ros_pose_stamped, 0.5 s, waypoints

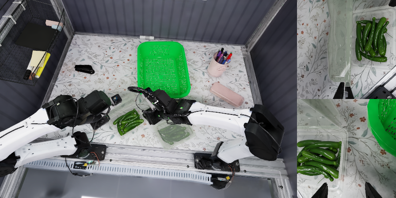R 183 19 90, 32 50 -81, 68 -71 -17, 50. L 130 204 167, 46 -16 -88, -75 -60 -28, 1. Camera -158 12 854, 48 2 -88, 8 -100 2
right_pose: {position: {x: 0.1829, y: 0.0190, z: 0.0900}, orientation: {x: -0.891, y: -0.331, z: -0.247, w: 0.189}}
right_gripper: {position: 0.0503}
left_pose: {position: {x: 0.1301, y: 0.2042, z: 0.1665}, orientation: {x: -0.861, y: 0.444, z: -0.247, w: 0.036}}
left_gripper: {position: 0.0013}

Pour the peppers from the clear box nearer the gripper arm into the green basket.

right_pose: {position: {x: 0.1808, y: 0.0203, z: 0.0918}, orientation: {x: -0.872, y: -0.298, z: -0.326, w: 0.209}}
right_gripper: {position: 0.0498}
left_pose: {position: {x: 0.1326, y: 0.2056, z: 0.1675}, orientation: {x: -0.861, y: 0.439, z: -0.254, w: 0.043}}
left_gripper: {position: 0.0000}
